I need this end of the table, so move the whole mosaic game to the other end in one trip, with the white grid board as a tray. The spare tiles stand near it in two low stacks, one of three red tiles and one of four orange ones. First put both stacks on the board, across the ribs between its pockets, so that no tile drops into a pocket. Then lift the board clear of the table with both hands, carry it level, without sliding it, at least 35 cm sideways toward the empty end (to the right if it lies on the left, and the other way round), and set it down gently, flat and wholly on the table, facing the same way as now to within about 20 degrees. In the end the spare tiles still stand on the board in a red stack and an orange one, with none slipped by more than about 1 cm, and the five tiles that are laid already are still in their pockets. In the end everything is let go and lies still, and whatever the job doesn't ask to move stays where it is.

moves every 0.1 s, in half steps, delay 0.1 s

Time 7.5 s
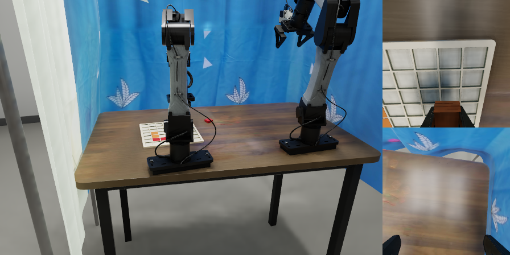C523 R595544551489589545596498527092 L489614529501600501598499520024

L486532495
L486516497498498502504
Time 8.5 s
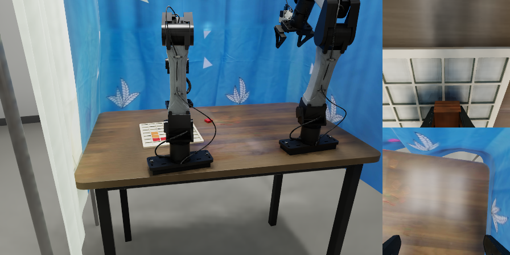C523 R595544551489589545596498527092 L487618529501600499598499522024

hold
L498498502500502500504
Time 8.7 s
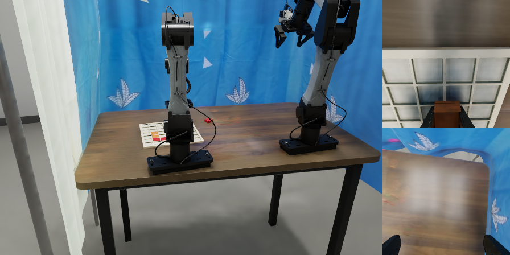C523 R595544551489589545596498527092 L487618529501600499598499521024

L498498502500502500526
L498498502502500500526
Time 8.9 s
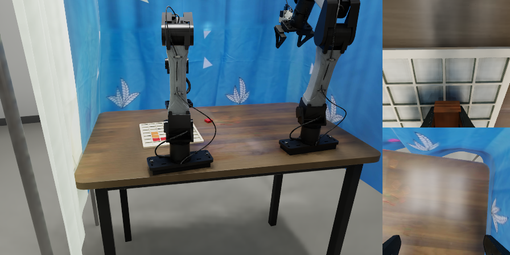C523 R595544551489589545596498527092 L487618529501600499598499521036

L500498502502500500514
hold
